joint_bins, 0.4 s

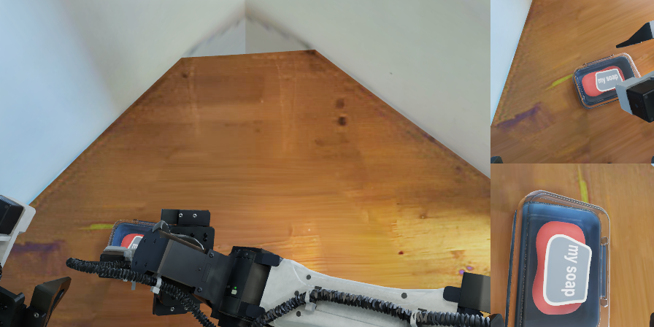R joints 72 105 66 -15 10 -21, 174 114 81, 35 49 -80, 93 -10 35, 93. L joints -26 38 62 -80 1 1, 131 246 244, 51 -26 -82, -45 -89 0, 94. Camera 48 0 823, 33 0 -94, -1 -100 0

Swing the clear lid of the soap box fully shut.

115 94 124 93 102 132 255 128 128 128 128 128 128 255
